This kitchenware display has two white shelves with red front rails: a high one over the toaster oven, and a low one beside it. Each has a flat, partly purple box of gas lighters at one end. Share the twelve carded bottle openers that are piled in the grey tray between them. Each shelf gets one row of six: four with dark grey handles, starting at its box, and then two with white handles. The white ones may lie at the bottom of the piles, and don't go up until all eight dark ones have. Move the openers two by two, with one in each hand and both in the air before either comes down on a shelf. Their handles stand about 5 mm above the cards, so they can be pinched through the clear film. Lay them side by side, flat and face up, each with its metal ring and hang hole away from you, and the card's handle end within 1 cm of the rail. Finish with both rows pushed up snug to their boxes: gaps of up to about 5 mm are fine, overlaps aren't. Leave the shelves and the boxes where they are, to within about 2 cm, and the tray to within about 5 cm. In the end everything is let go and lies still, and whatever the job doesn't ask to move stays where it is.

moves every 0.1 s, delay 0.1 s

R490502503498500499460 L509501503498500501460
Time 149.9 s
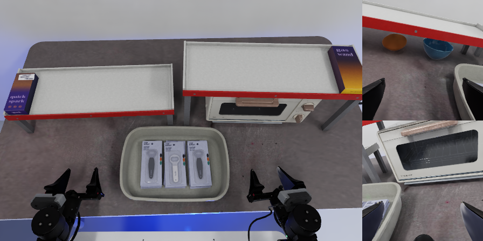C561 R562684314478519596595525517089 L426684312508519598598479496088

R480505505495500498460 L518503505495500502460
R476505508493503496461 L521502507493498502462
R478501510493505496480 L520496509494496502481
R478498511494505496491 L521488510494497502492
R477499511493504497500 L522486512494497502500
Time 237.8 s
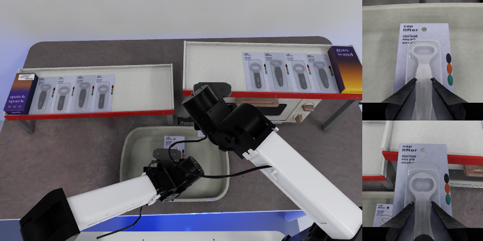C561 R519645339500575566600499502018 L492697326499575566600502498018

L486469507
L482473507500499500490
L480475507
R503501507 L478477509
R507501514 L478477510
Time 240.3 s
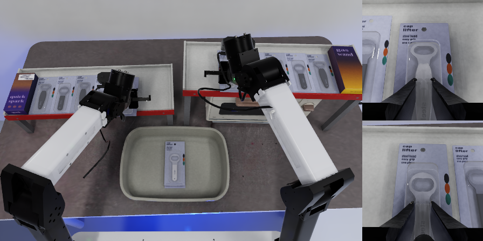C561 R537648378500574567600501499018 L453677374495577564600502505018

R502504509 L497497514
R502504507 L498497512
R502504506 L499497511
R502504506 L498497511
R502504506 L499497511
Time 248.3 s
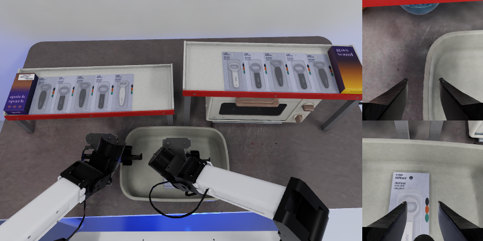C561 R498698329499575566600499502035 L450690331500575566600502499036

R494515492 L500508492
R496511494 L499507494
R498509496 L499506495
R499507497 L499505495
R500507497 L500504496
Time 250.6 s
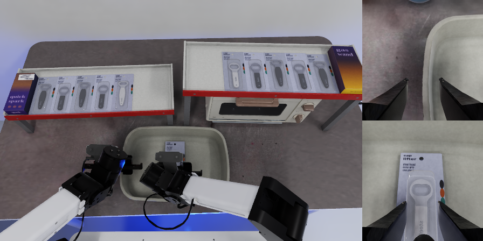C561 R495710325502575566600497500035 L450694326500575566600501499036

R498515501
R496508501
R497506501
R497504500500499501465
R498503500499499501465
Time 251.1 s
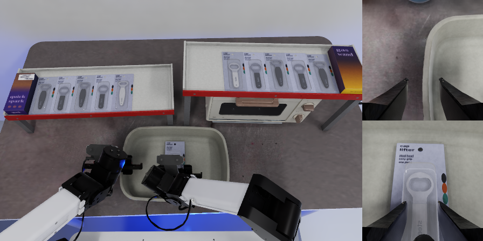C561 R495712325501574567600499500021 L450694326500575566600501499036

R499502499499499500478
R500502499499499500484
R500487499499499499484
R500472499498499500484
R499461500
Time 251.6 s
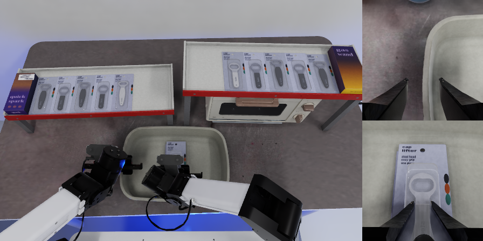C561 R495709325502575567600497500018 L450694326500575566600501499036

R498474500
R503477500
R506471501
R506459503
R503471502
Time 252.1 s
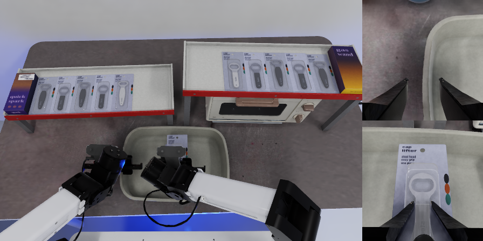C561 R497693326501575567600499500018 L450694326500575566600501499036

R505478501500499499490
R507478502
R510470505 L507495500
R511468506 L514490500
R513468505 L525495500
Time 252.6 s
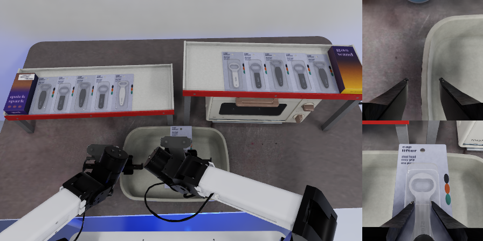C561 R501682328502574567600498500018 L452693326500575566600501499036

R514466505 L531504499
R515463505500499501490 L534510499
R510475503 L524504501
R510475503 L524504502
R512471504 L528508501
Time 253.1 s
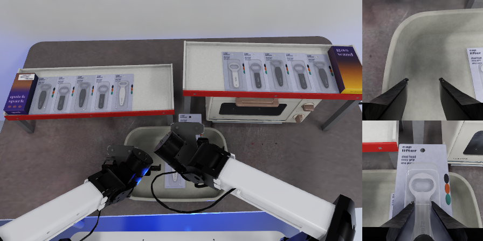C561 R508667330502574567600498500018 L466697326499575566600503499036

R515463506501500501490 L534511500
R510474503 L523506500
R508479504 L521505501
R510477507 L523507501
R511474513 L527510500
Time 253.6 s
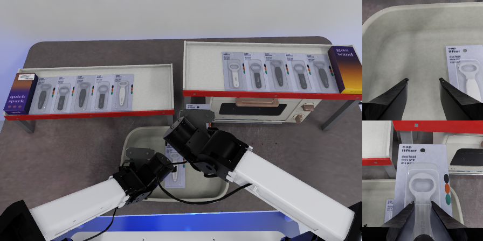C561 R513655333502573568600498499018 L477701326499575566600502499036

R511476515 L527509500
R508483518 L525508501
R505488518 L522507500
R503492516 L517506500
R500494510 L510503500
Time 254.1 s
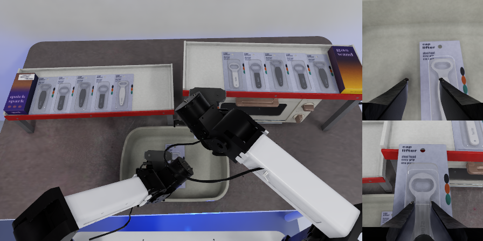C561 R518648341503573568600498498018 L489705326500575566600502499036

R499496509 L507503500
R498497509 L507503500
R499497510 L508504499
R498496509501499501490 L507503499
R498495509 L507503499
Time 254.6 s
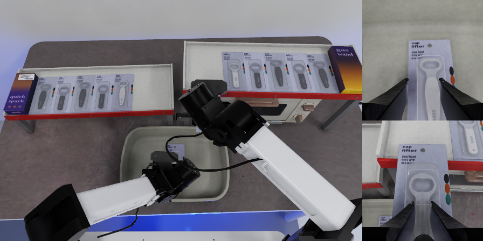C561 R519648345503574567600497498018 L492706327500575566600501499036

R498495509 L506504500
R498495509 L506504500
R497496506501499502490 L504502499
R497497503 L502501499
R497497502501498503490
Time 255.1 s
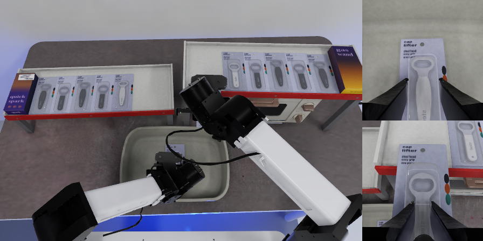C561 R519648347504573568600496498018 L494707327500575566600501499036

R497497502501498503490
R497497502
R496497501
R497497501
R499498501
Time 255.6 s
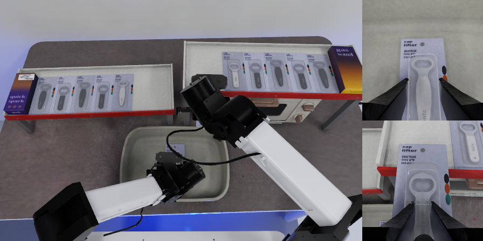C561 R518647348501573568600498500018 L494707327499575566600502499036

R499498501
hold
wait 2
L500510495500499500500
L500520491500497500500
L500522492
